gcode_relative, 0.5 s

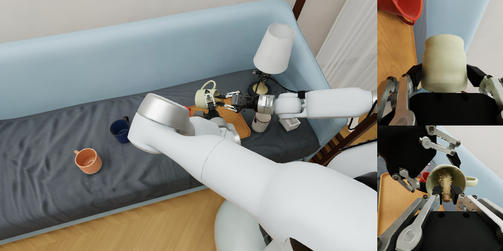R 585 103 202, 61 73 -31, 74 -38 56, 22. L 610 125 192, 93 -19 -31, 34 12 93, 85. Camera 12 406 974, 52 -17 -84, -31 -95 0

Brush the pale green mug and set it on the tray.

T1 G91 G1 X6.7 Y8.0 Z-2.7 A0.9 B0.9 C-0.4 S0.0
T2 G91 G1 X0.1 Y1.3 Z-0.1 A0.0 B0.0 C0.0 S44.3
